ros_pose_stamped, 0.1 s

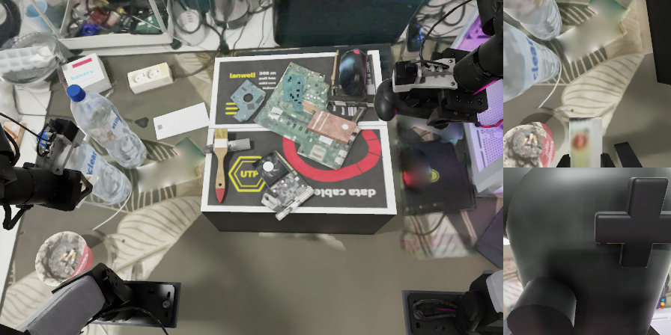R 359 -258 110, 9 26 -96, 100 -3 9, 73. L 199 385 95, 30 -9 -95, -20 -98 3, 21. Camera 1 -4 701, 36 11 -93, 4 -99 -10
right_pose: {position: {x: 0.3587, y: -0.2582, z: 0.1102}, orientation: {x: -0.708, y: -0.692, z: -0.125, w: 0.060}}
right_gripper: {position: 0.0728}
left_pose: {position: {x: 0.1986, y: 0.3848, z: 0.0949}, orientation: {x: 0.982, y: -0.098, z: 0.156, w: 0.031}}
left_gripper: {position: 0.0213}

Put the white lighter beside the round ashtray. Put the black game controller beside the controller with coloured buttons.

right_pose: {position: {x: 0.3750, y: -0.2723, z: 0.0901}, orientation: {x: -0.688, y: -0.707, z: -0.134, w: 0.089}}
right_gripper: {position: 0.0628}
left_pose: {position: {x: 0.1498, y: 0.4068, z: 0.0840}, orientation: {x: 0.988, y: -0.057, z: 0.140, w: 0.012}}
left_gripper: {position: 0.0111}
